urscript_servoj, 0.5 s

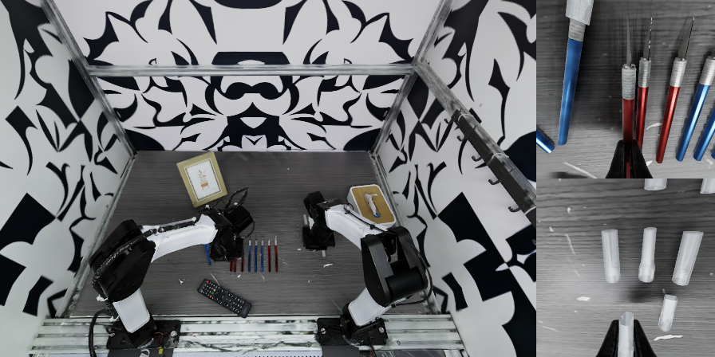R joints 18 93 55 -51 -3 18, 251 -218 35, -1 5 -100, -1 -100 -5, 11. L joints -47 103 66 -49 2 -46, 220 67 27, 1 -5 -100, 0 -100 5, 7. Camera -121 -45 885, 63 -2 -78, -2 -100 1
servoj([0.3073, 1.6150, 0.9560, -0.8967, -0.0492, 0.3085]) # right
rq_move(226) # right
servoj([-0.8160, 1.8013, 1.1502, -0.8516, 0.0304, -0.8024]) # left
rq_move(237) # left

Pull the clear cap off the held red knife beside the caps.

servoj([0.2840, 1.6124, 0.9100, -0.8735, 0.0001, 0.2767]) # right
rq_move(255) # right
servoj([-0.8084, 1.8401, 1.1463, -0.8557, 0.0005, -0.7938]) # left
rq_move(255) # left
